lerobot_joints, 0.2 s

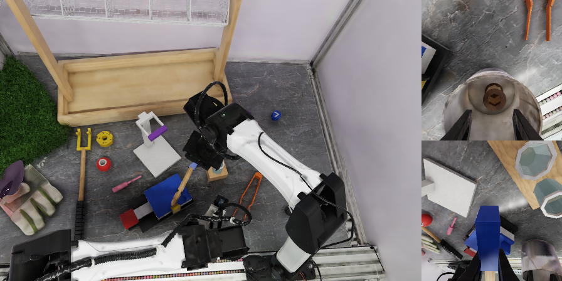R joints 35 104 90 -68 -14 62, 282 -63 135, -2 27 -96, -47 -85 -23, 17. L joints -83 107 79 -48 -16 -50, 96 -84 75, 28 -17 -95, -51 -86 0, 44. Camera 5 -6 865, 42 -13 -90, -6 -99 11
{"right_j1.pos": 35.4, "right_j2.pos": 104.5, "right_j3.pos": 89.9, "right_j4.pos": -67.9, "right_j5.pos": -13.6, "right_j6.pos": 62.0, "right_grip.pos": 19, "left_j1.pos": -82.8, "left_j2.pos": 107.0, "left_j3.pos": 79.3, "left_j4.pos": -48.0, "left_j5.pos": -15.5, "left_j6.pos": -49.6, "left_grip.pos": 49}

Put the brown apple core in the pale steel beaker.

{"right_j1.pos": 35.4, "right_j2.pos": 104.5, "right_j3.pos": 89.9, "right_j4.pos": -67.9, "right_j5.pos": -13.6, "right_j6.pos": 62.0, "right_grip.pos": 0, "left_j1.pos": -82.8, "left_j2.pos": 105.3, "left_j3.pos": 84.3, "left_j4.pos": -55.0, "left_j5.pos": -15.5, "left_j6.pos": -49.6, "left_grip.pos": 49}
